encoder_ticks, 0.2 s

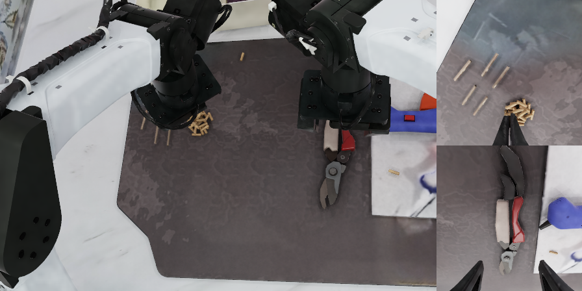R joints 42 125 108 -72 0 47, 314 -18 75, 1 1 -100, -8 -100 -1, 64. L joints -19 109 76 -51 -11 -54, 359 216 45, 16 15 -98, 57 -82 -3, 3. Camera 10 11 719, 39 20 -90, 7 -98 -18
2527,3471,3271,1230,2045,2580,64,1832,3293,2911,1469,1925,1435,3

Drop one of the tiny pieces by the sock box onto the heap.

2527,3471,3271,1230,2045,2580,65,1805,3261,2878,1496,1910,1410,0
